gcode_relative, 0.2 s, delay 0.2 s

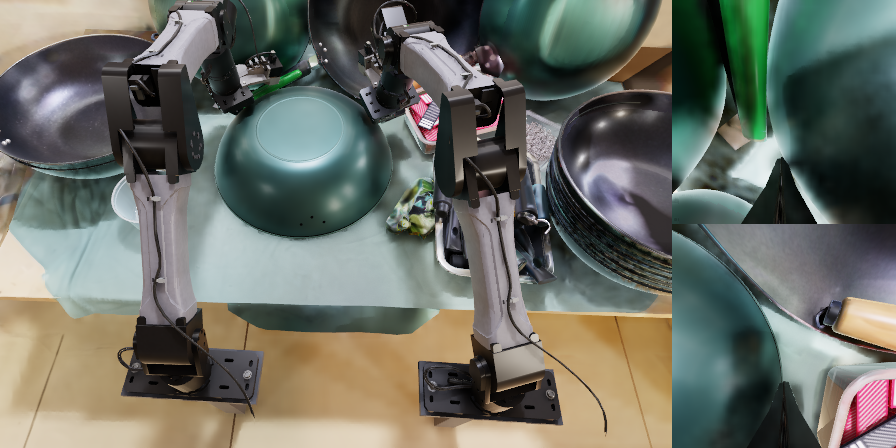R 529 -60 43, 29 10 -95, 47 -88 6, 0. L 522 246 53, 21 1 -98, -82 -55 -18, 0. Camera -123 -7 711, 50 4 -86, 6 -100 -1

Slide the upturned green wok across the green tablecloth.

T1 G91 G1 X-0.8 Y-0.6 Z-2.2 A0.0 B0.2 C0.0 S0.0
T2 G91 G1 X-0.5 Y0.3 Z0.0
